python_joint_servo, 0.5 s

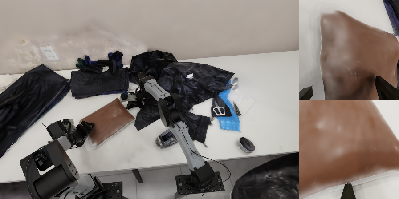R joints 22 160 140 -67 -51 -85, 440 93 13, -26 73 -63, 95 33 -1, 0. L joints 32 86 31 -6 34 -22, 304 304 39, 64 -27 -72, 45 -62 64, 81. Camera -82 -14 837, 57 -3 -82, -9 -100 -3
right.servo_j([0.392, 2.788, 2.450, -1.172, -0.889, -1.476])
right.gripper.move(0.000)
left.servo_j([0.550, 1.507, 0.549, -0.097, 0.601, -0.379])
left.gripper.move(0.081)

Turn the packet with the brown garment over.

right.servo_j([0.395, 2.798, 2.475, -1.190, -0.866, -1.477])
left.servo_j([0.520, 1.409, 0.615, -0.242, 0.607, -0.404])
left.gripper.move(0.080)
